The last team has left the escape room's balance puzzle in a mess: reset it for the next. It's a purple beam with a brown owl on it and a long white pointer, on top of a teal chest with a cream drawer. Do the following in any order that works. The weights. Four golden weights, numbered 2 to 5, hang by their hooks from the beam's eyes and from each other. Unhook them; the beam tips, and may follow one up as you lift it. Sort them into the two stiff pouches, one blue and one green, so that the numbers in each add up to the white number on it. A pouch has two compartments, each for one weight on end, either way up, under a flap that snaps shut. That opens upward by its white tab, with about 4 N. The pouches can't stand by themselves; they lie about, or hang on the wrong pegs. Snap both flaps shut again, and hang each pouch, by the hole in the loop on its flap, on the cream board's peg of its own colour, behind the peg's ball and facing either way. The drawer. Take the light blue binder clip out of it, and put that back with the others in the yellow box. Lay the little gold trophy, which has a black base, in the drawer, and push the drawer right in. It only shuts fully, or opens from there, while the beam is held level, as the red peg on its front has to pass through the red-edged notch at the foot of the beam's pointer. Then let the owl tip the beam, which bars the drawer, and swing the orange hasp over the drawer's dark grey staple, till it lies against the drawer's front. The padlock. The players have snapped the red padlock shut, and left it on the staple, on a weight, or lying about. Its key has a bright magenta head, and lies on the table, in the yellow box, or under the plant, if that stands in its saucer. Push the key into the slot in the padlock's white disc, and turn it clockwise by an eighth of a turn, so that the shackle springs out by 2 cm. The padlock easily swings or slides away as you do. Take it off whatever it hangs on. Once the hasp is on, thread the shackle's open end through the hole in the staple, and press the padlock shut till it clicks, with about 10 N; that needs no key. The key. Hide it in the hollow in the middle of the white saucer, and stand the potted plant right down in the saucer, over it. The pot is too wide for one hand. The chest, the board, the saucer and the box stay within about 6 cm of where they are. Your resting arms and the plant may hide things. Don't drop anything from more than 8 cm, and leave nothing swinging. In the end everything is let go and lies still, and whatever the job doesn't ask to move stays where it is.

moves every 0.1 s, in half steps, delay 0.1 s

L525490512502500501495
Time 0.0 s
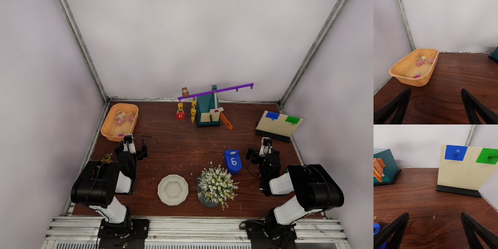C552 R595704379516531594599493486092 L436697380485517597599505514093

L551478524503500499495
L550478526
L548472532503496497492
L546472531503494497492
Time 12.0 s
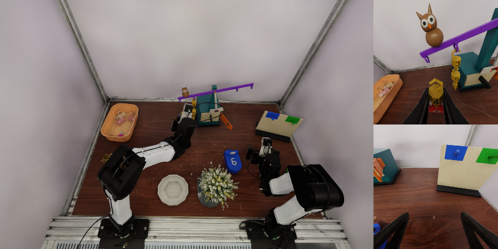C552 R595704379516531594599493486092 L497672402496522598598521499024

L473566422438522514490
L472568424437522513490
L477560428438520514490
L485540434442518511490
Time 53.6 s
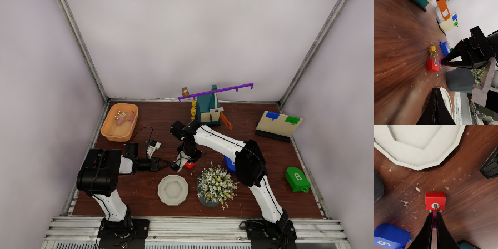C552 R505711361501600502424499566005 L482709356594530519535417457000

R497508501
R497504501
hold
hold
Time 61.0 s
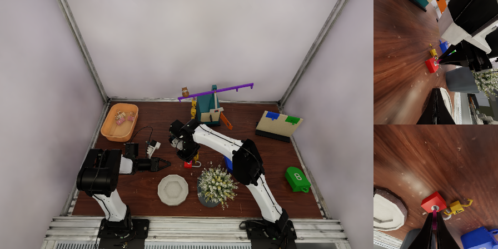C552 R505712362502600500562499579005 L482709356594530519535417457000

R498496495499442502495
R498496495499442502495
R498496495499442502495
R498496495499440502495
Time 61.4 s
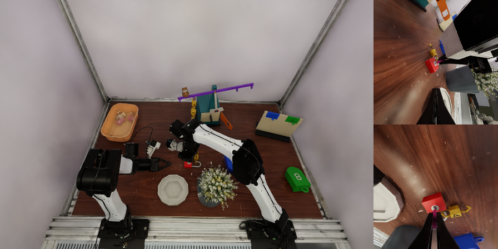C552 R505712362501600499540500592005 L482709356594530519535417457000

R498496495499440502495
R498494495499446502495
R498492495500452500495
R498482495500466500495
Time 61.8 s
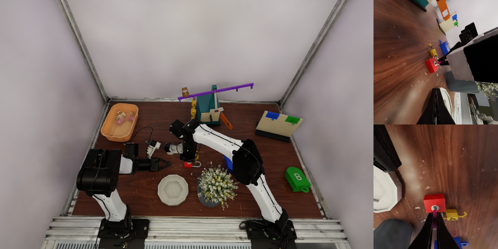C552 R504712362501600499516501599005 L482709356594530519535417457000

R497474497502478501495
R499456497502486501495
R499438497501490503495
R502444494502492501495
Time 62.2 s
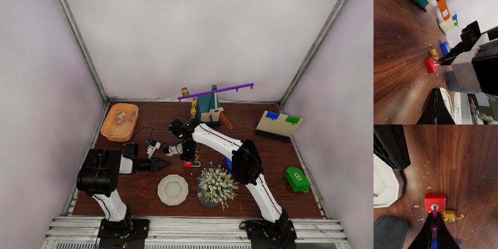C552 R503711363501600499507501600005 L482709356594530519535417457000

R507458492500494500495
R514476486498494495495
R513478488500494496495
R510478491501494498495
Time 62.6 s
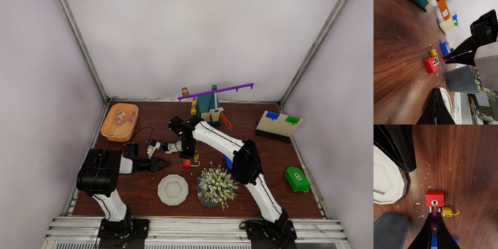C552 R503707363499600499507501600005 L482709356594530519535417457000

R510480491
R509480493
R507480494
R504480495
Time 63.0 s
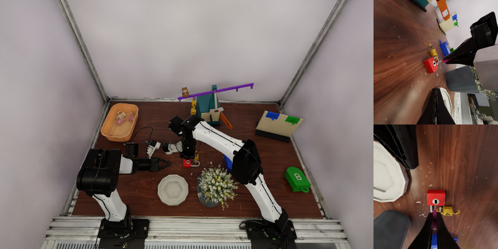C552 R503707362501600498505502600005 L482709356594530519535417457000

R503482497
R501482498
R502488501
R501496503
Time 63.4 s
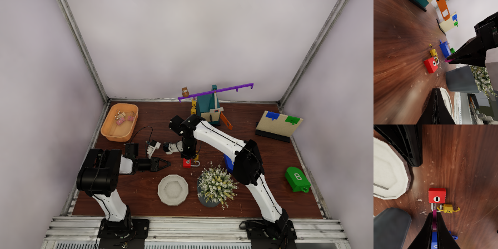C552 R504705362500600499504501600005 L482709356594530519535417457000

R501504503
R501506503
R502506501
R502506501
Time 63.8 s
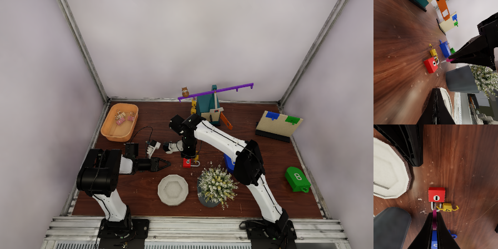C552 R504704362500600500504500600005 L482709356594530519535417457000

R500506500
R497502503
R497502503
R497502503
R497502503
R497502503
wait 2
R485498477511500500495 L484490517512504498514
R472494450522498500495 L469480535520508497510
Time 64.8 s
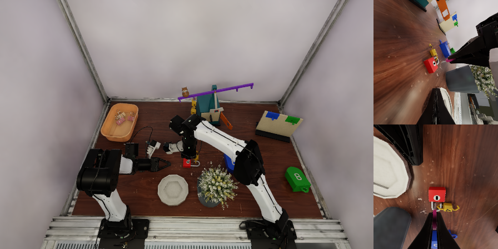C552 R504705362500600500504500600005 L482709356594530520535417456002

R472490441524498499495 L468476537521510496507
R462476438531498504495 L474470533525514497511
R458470449538502507495 L482468523525516497512
R463478453539504505495 L483464528524514499507
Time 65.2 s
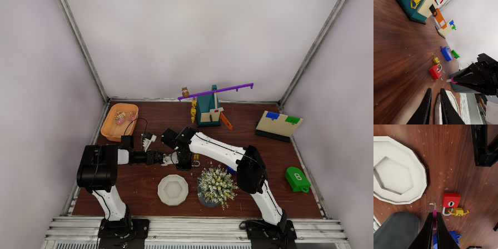C552 R498705349502599512497488599005 L476704366594527521535426443022

R461486452540504501495 L492456538528510505511
R459492456540504501495 L501450541529508509511
R476492480530506501495 L507464526521506506506
R479498477533508503495 L510462528521500513511
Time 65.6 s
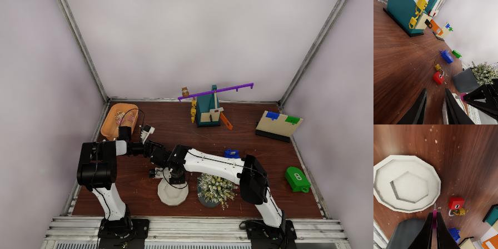C552 R491705337503596528492472596005 L474697374594527523535437431033

R474504468540510503495 L518458531523498518511
R481506473535510503495 L518456531524496516506
R479510461539512509495 L523440539530492521513
R485520468542516514495 L527434541533488524512
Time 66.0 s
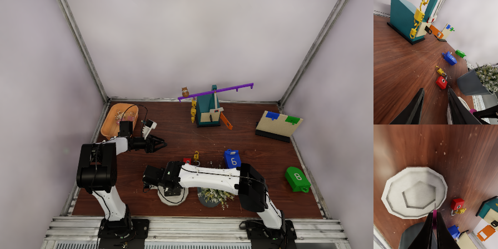C552 R486707330502591542492458590005 L476693378591531527540447425050

R497516486534516511495 L535424536538484530518
R495498502525514512495 L539418533541480532513
R493484519516512513495 L524438527529480524507
R498484521512510509495 L518448524526480521512
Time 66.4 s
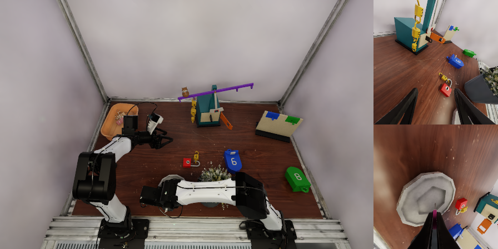C552 R486710325501585552496448585005 L482683380585537537549468419068

R503488519508508507495 L515458521522478522512
R504490517507508505495 L519454516522480520506
R506490513505506504495 L516452513522484515500
R503490508 L509454516519484512511
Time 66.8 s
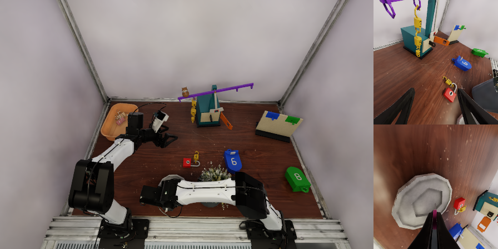C552 R485710327501584554499446584005 L485680381579542545557478421079

R503492503 L507460516517486511511
R502494501 L510460513518488509506
L511456511518490509500
L511456511517490507500
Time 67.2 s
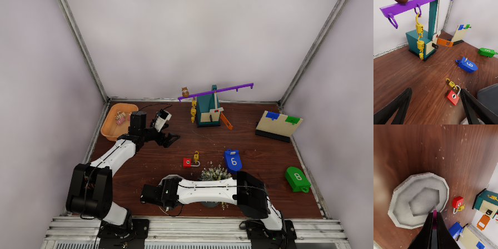C552 R486709328501583555501445583005 L486678382574544551562485423090

L511454511517490507500
L510458508515492506500
L506462507513492505500
L502466505512494503500
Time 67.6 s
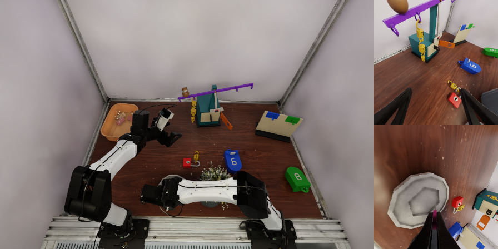C552 R486709328501583555501445583005 L488676383571544555564491424090

L503470503508496501500
L504472501509498499500
L504472501507498499500
L504474501507498499500
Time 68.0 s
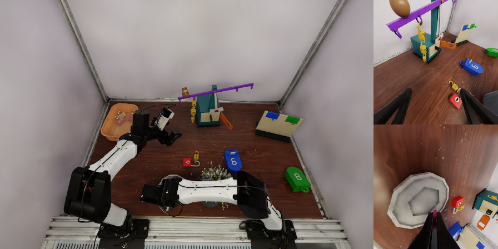C552 R486709328501583555501445583005 L488675383570544557566493425090

L503480503
L501490503
hold
hold
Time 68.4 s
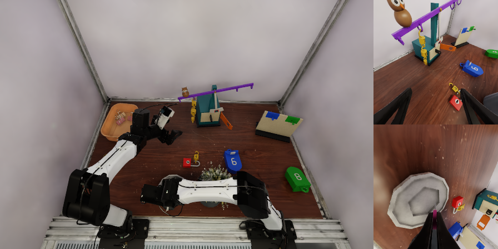C552 R486709328501583555501445583005 L488672384569543558566495425090

hold
R497512501
R496522505
R495532507
R494538509
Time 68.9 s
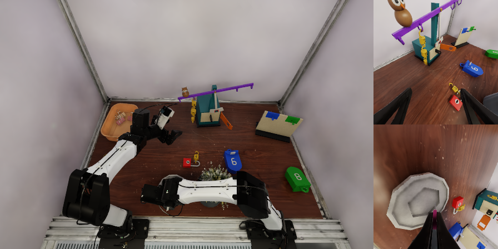C552 R486709328500583556502444583005 L488672384569543558566495425090

R494534504
R496530500
R496526499
R499526497498498495495
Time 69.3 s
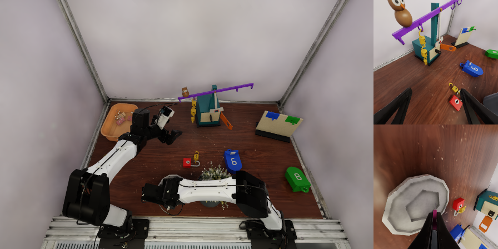C552 R486711329499583556503444583005 L488672384569543558566495425090

R499524497499498493525
R499526497499498493525
R499524497499498493519
R499518497
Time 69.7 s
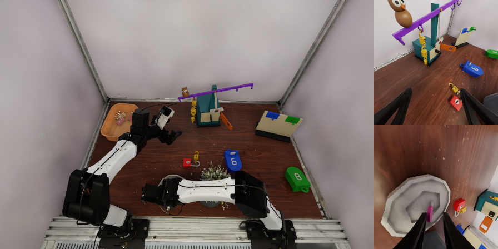C552 R486712329500583556502444583028 L488671384569542558566495425090

R496506499
R496498499
R494496498
R494494498499500502520
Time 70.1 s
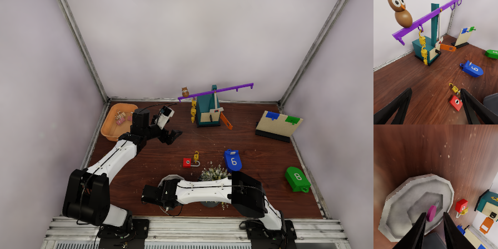C552 R486714329502583556500444583029 L488671384569542558566495425090

R495492496499500502520
R499478487499500502511
R503466477
R504452469
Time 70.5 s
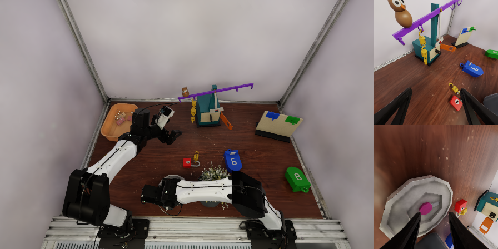C552 R485713329501583556500444583049 L488671384569542558566495425090

R502440462
R505448472
R509460484
R511470494
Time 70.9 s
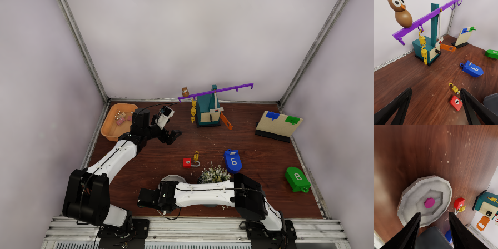C552 R484709325501583555499445583049 L488671384569542558566495425090

R510470497500504504500
R505470498502504505500
R503472497501502507500
R499478497502502505500
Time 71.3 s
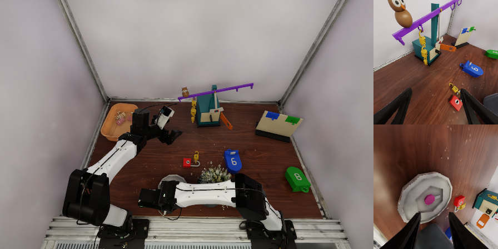C552 R486708325502584555500445584049 L488671384569542558566495425090

R498486499
hold
hold
hold
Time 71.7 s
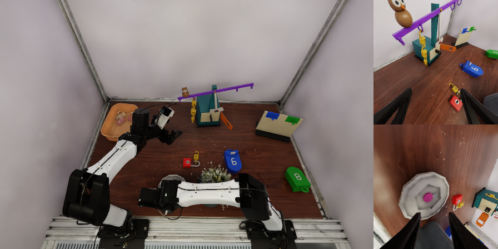C552 R486705324501584555502445584049 L488671384569542558566495425090

hold
hold
R500504500
R500504500
R500504500
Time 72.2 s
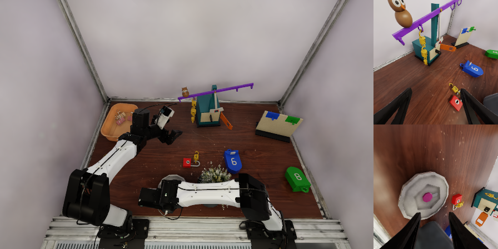C552 R486705324501583556502444583049 L488671384569542558566495425090

R500504500
R500506500
R500504500
R500504500
R500504500
R500504500
R500504500
R500504500
R500504500
R506472513498504510500
R514440525497510523500
R521400539497516535506
R528364548496520548506
R531356553493524555506
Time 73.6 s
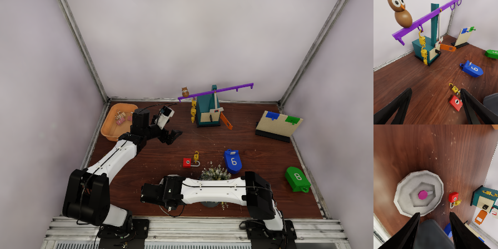C552 R487698327497583556509444583053 L488671384569542558566495425090

R536370551491524555500
R545400548487526549505
R552420549487526544500
R556440548486528542505
